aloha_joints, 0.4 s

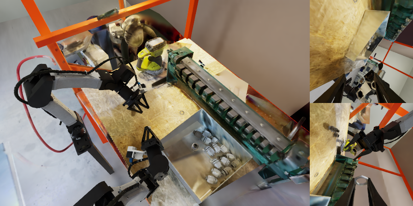R joints 12 84 23 61 -62 -112, 282 -21 203, 29 96 0, -35 11 93, 26. L joints 1 82 50 -23 50 -57, 329 104 162, 38 -76 -52, 45 -34 83, 57. Camera 137 -301 875, 30 47 -83, 85 -52 1
[0.013, 1.431, 0.880, -0.407, 0.878, -0.996, 0.61, 0.206, 1.471, 0.408, 1.056, -1.080, -1.951, 0.27]

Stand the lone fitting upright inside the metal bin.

[0.092, 1.461, 0.929, -0.398, 0.580, -0.711, 0.62, 0.206, 1.472, 0.408, 1.056, -1.080, -1.951, 0.00]
